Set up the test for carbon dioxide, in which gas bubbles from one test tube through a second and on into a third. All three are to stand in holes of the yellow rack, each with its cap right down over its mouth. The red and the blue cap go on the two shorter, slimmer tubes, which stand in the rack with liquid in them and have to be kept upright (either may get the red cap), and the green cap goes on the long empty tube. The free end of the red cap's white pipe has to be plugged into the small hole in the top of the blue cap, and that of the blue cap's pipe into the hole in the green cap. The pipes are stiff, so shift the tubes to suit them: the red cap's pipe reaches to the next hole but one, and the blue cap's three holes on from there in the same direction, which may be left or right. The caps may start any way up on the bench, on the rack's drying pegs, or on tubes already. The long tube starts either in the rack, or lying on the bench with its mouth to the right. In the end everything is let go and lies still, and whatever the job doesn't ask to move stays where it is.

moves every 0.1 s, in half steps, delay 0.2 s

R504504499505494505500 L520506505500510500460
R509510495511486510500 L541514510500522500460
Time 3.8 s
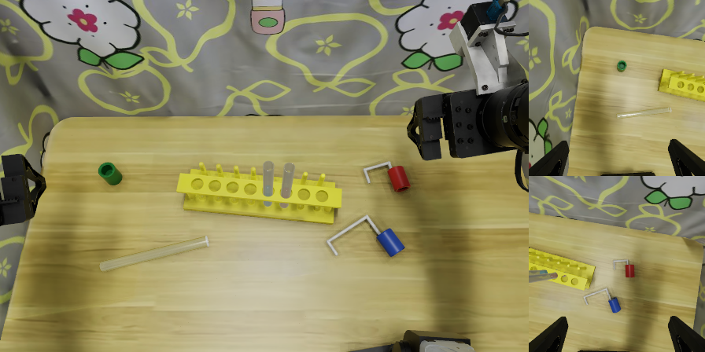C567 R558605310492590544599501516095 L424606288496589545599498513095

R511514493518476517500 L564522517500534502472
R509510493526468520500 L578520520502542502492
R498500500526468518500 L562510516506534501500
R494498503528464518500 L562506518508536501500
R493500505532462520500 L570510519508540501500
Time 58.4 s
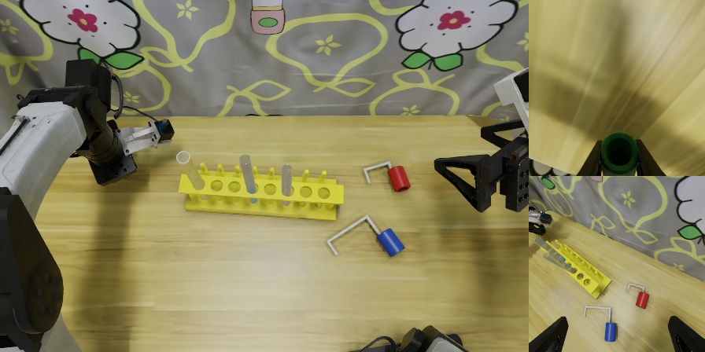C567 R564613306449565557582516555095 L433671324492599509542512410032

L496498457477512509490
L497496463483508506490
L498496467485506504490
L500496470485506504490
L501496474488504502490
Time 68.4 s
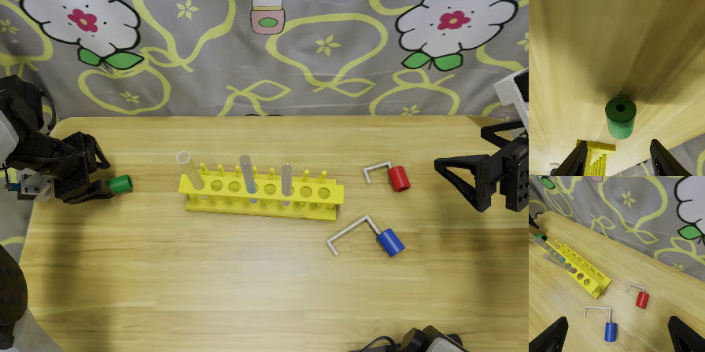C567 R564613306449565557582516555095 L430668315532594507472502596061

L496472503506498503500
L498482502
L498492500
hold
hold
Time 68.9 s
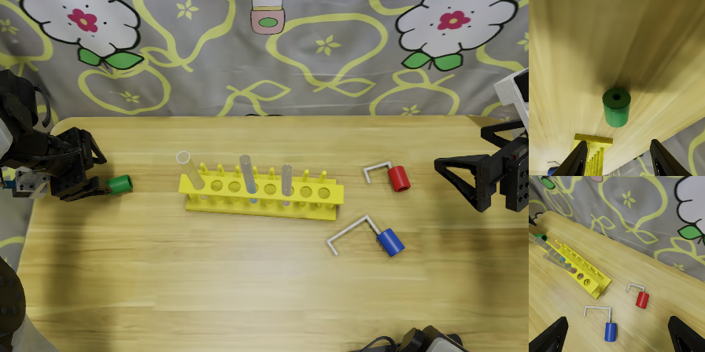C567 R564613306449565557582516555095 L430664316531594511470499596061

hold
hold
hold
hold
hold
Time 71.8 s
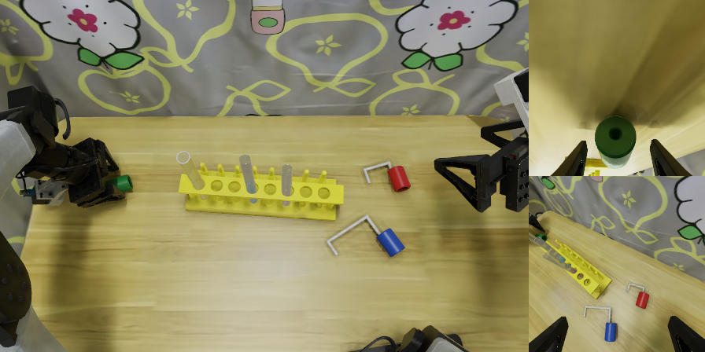C567 R564613306449565557582516555095 L432676317531594511469499595061

hold
hold
hold
hold
L500498500500500500460
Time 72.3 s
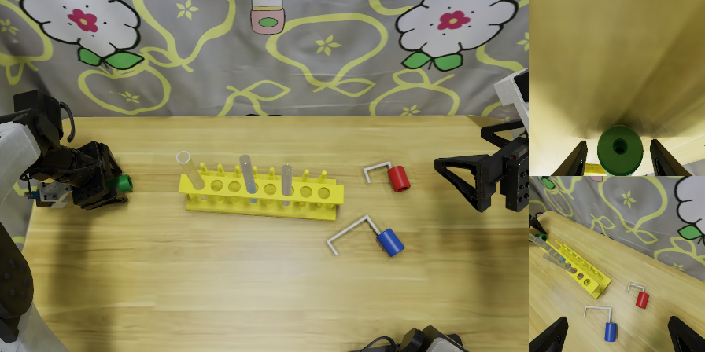C567 R564613306449565557582516555095 L432677317531594510469500595061

L500498500500500500460
L500498500500500500460
L500498500500500500469
L500498500500500500469
L498498500500500500469
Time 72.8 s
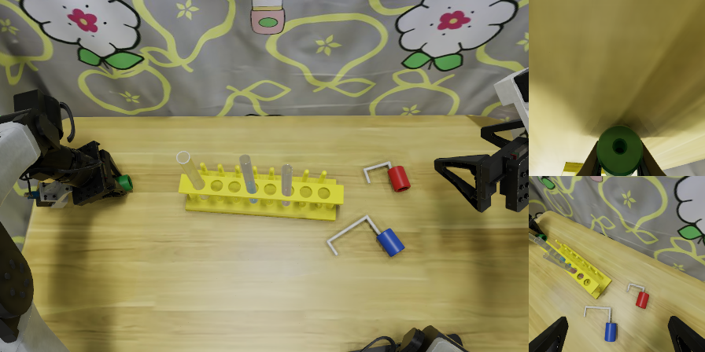C567 R564613306449565557582516555094 L432677317531594510469500595032

L498488500
L500478500
L500460502501502504490
L499442504505506509490
L502426512512514518490
L506414515518522529490
L507406521524528535490
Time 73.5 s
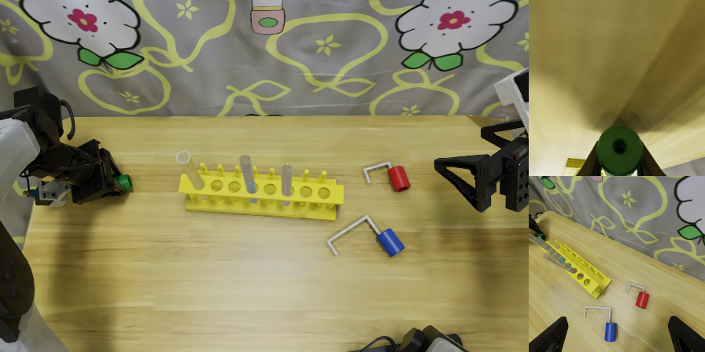C567 R564613306449565557582516555094 L433675317530595508470501595032

L507404523527530540490
L505408523527530542490
L503410521526530544490
L505410523526530546490
L505408523528532546490
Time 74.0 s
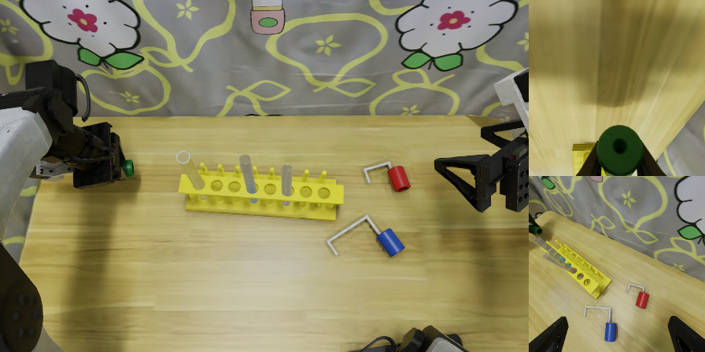C567 R564613306449565557582516555094 L437663319514598515488486598032

L505408523528532546490
L505406523530530546490
L505404523530530546490
L507404523532530547490
L507404523532530547490
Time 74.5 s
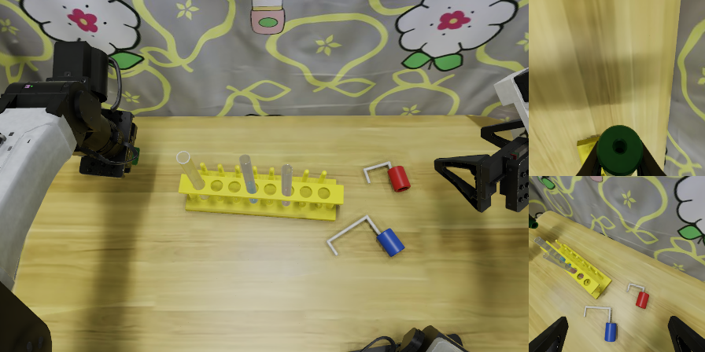C567 R564613306449565557582516555094 L443652321494597525514475596032

L507404523534528547490
L507408521532526545490
L506414519531524542490
L506420515529524540490
L507424511527522538490
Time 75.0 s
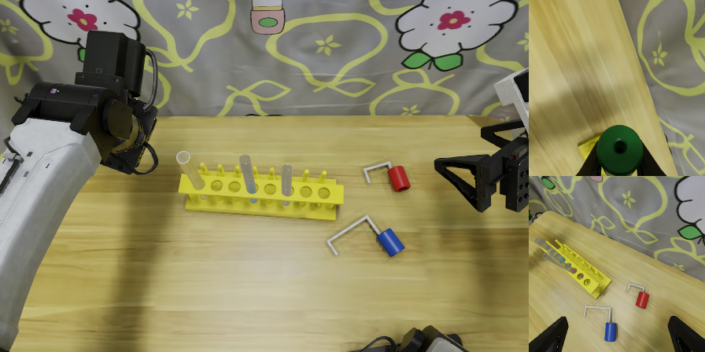C567 R564613306449565557582516555094 L448640323479589541539470587032

L509426509527522538490
L511424510529522536490
L513424508529520536490
L513422506529520536490
L516422504532520534490
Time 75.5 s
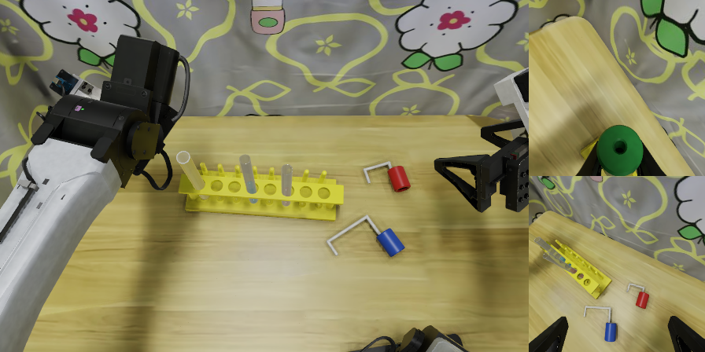C567 R564613306449565557582516555094 L454632323470580553559471576032

L516424500532520534490
L516426498532520534490
L520424499532520534490
L521428495532518533490
L521432493532518533490
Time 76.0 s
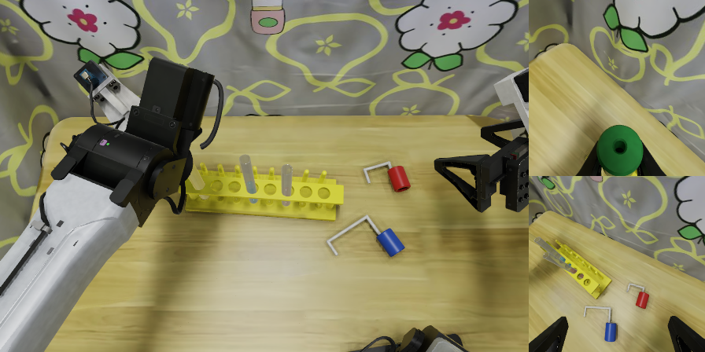C567 R564613306449565557582516555094 L460625321467568565575477562032

L518438488530516530490
L516440488531514528490
L516446486531514526490
L514450486531512524490
L512456485529512522490
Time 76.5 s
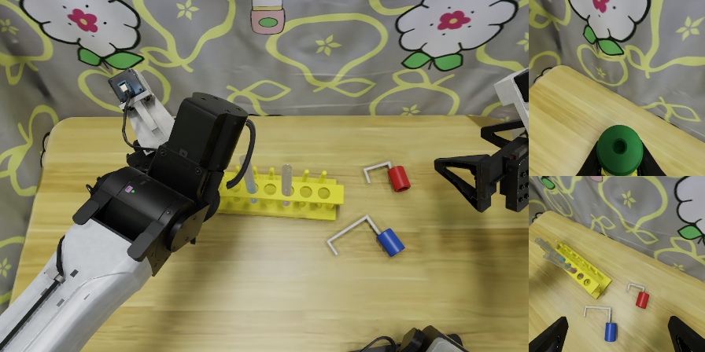C567 R564613306449565557582516555094 L467622317466555576587487547032

L510456487530510518490
L503456494527506512490
L501458496527504510490
L500460498525504507490
L501464494523504507490
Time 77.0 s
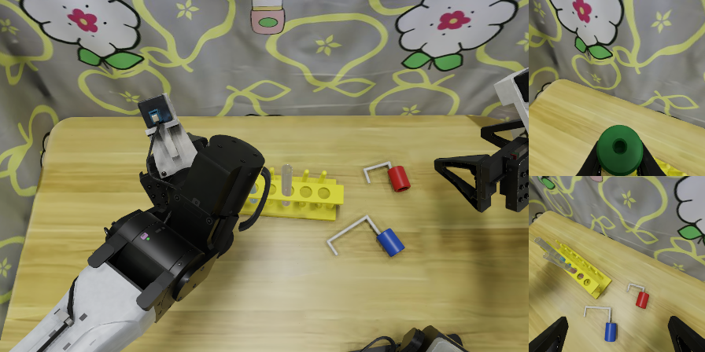C567 R564613306449565557582516555094 L470622312468546583593497537032

L500462498522502505490
L498462500522502505490
L498466500522502505490
L496470497522504505490
L498466502520502501490
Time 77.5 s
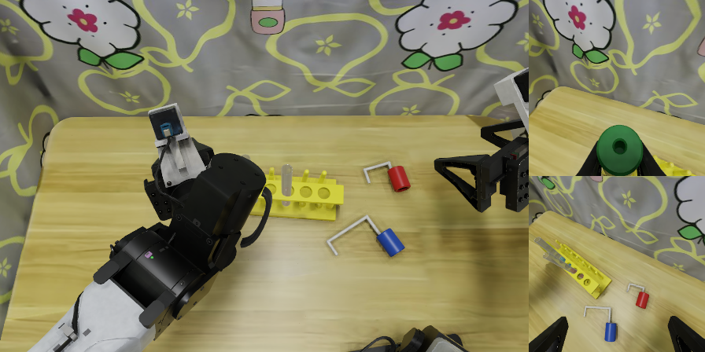C567 R564613306449565557582516555094 L471623311470540586595501532032

L496460503520500499490
L497456506519498496490
L496458503517496496490
L496460503517496494490
L494462503515496494490
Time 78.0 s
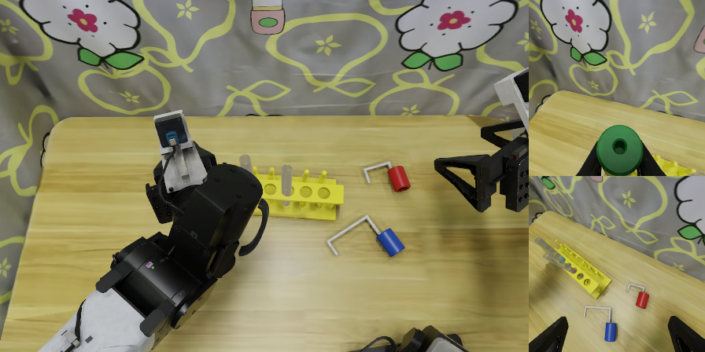C567 R564613306449565557582516555094 L471624310471537588595504530032

L496466503515496496490
L496478501510498497490
L498490502
hold
hold
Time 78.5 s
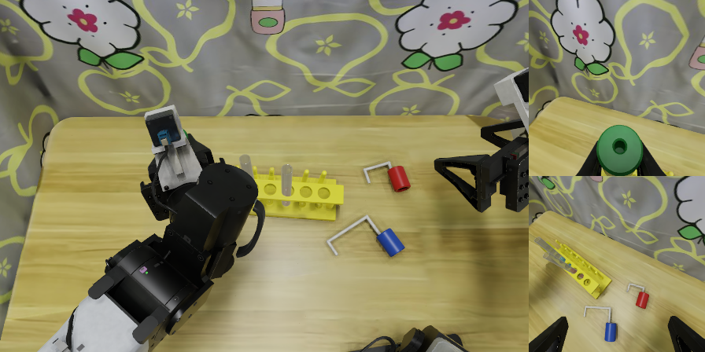C567 R564613306449565557582516555094 L471619311470531590595500532032

hold
L500504500
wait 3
L504506497490500499490
L507510495482500496490
L507512495484500496490
L510516499489502494490
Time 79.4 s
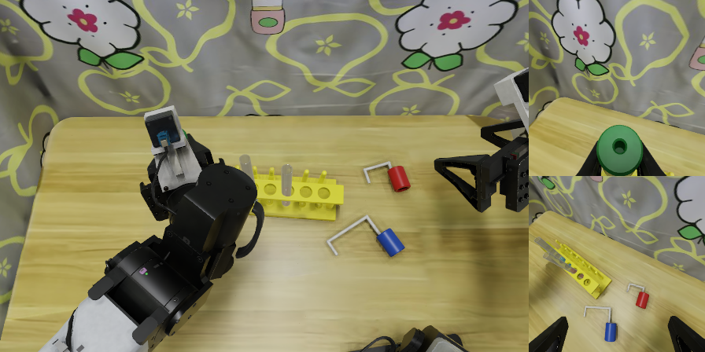C567 R564613306449565557582516555094 L471619310470532590595500532032

L508522499492502497490
L508518501492502499490
L508518501494502499490
L508518501494502499490
L508522501494502499490
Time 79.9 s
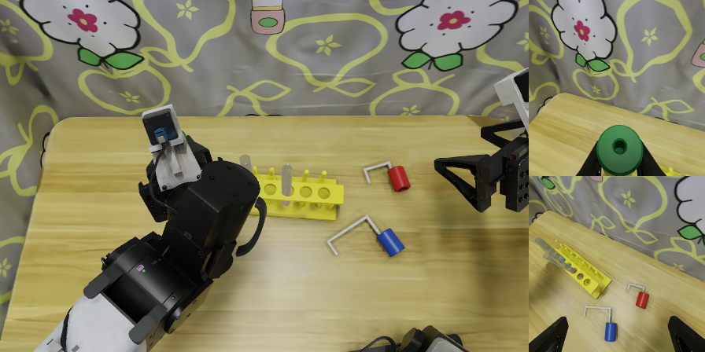C567 R564613306449565557582516555094 L471619310470535589595500532032

L508528501494502499490
L508528501494502499490
L506528501
L508524503
L508520503
L507520505
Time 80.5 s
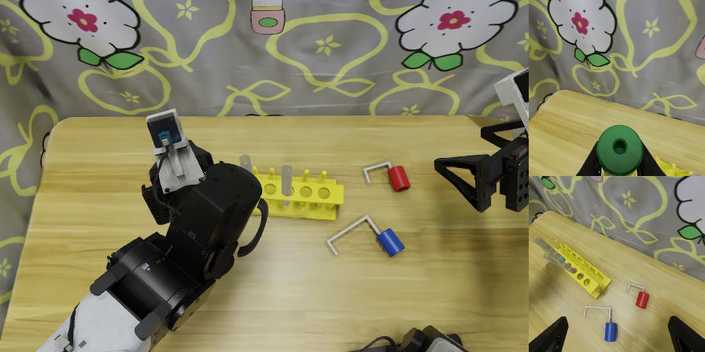C567 R564613306449565557582516555094 L471623310470537588595501532032

L507520507
L507518507
L509518511
L508516513
L506514513
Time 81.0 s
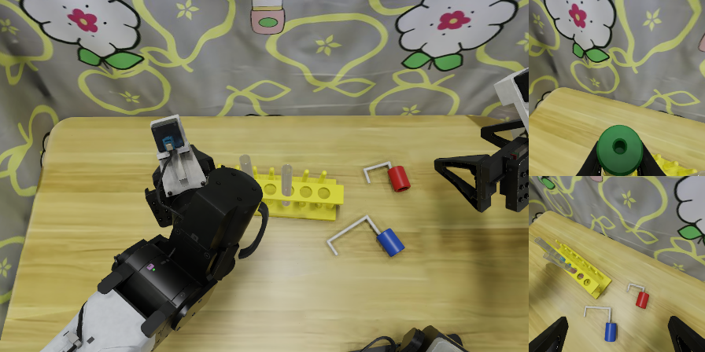C567 R564613306449565557582516555094 L471626310470538588595501532032

L506516513
L504516515
L502516512
L501512510
L501508508
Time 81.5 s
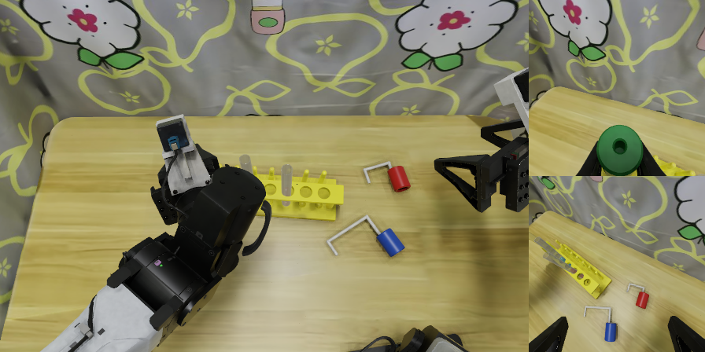C567 R564613306449565557582516555094 L472628311471537588595500531032

L501508506
L499508506
L499508506
L499506504
L500506502
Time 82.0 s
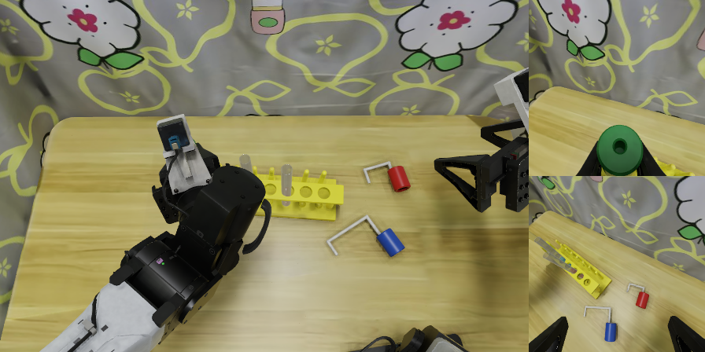C567 R564613306449565557582516555094 L472628312471537588595499531032

hold
hold
hold
hold
R497514496493500493460 L500502500500500502519
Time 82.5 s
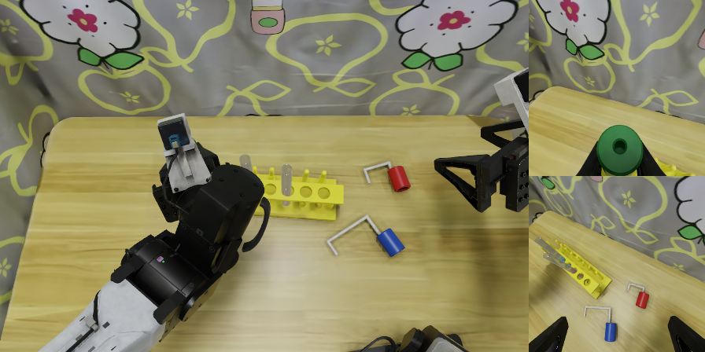C567 R564613306449565557582516555094 L472629312471538588595499531032

R495528493485500488460 L500502500500500502519
R494550487475502478465 L503498490500500502517
R490566483466502469485 L507490481
R493574479462502465493 L513480459
R501576480461504460500 L516470440
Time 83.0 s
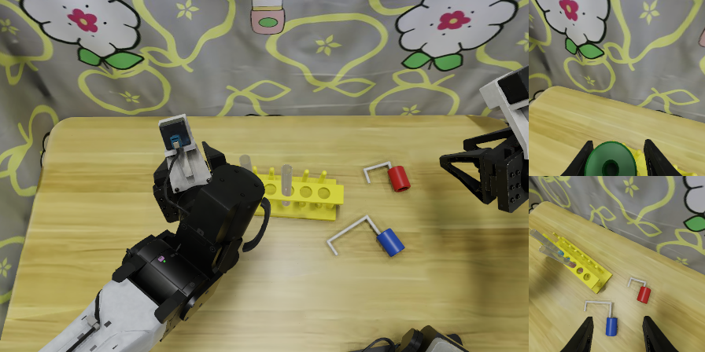C567 R563617305452571551582516555044 L472630312471538588595500531049

R505578478461508460500 L513460431
R507578481461508459500 L505456434502492498500
R509578481461508459500 L484454439499500496500
R511576481461508459500 L467452441495508493500
R511580481461510459500 L440452448493518493500
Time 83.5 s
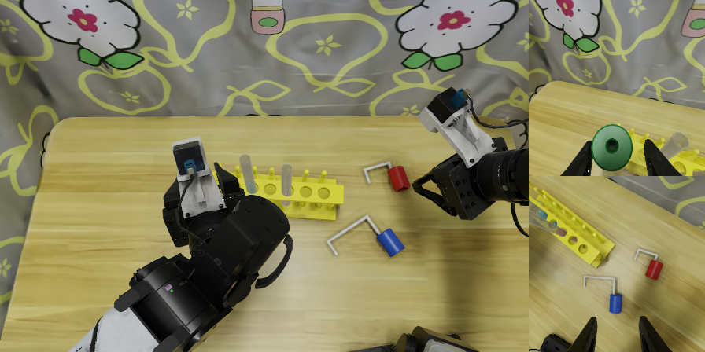C567 R558631301467590530583512555041 L477628303475540588596502527049

R511578481461510457500 L429466454489526492500
R511576481461508457500 L428488464482528498500
R511574481463508457500 L445498471480534501500
R511574481463508457500 L463504475479536503500
R511572479463506457500 L469506476481538504500
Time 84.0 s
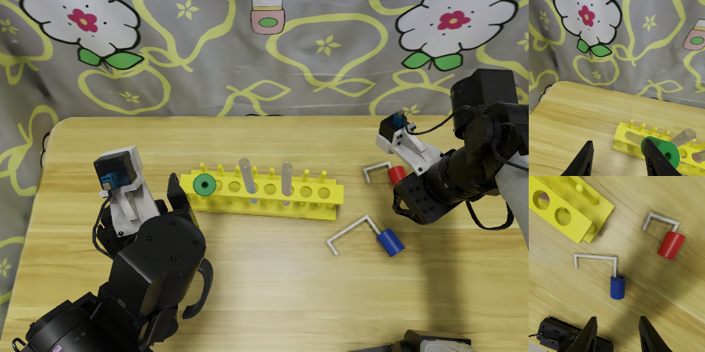C567 R555645297488599505584507553041 L464618295484543589598494520049

R511568479465506457500 L475504476484538502500
R513566478465506457500 L479502477486538500500
R515554478471506462500 L485498478486538498500
R517544480476504467500 L487492478488536496500
R518526484485504476500 L489482478491536495500
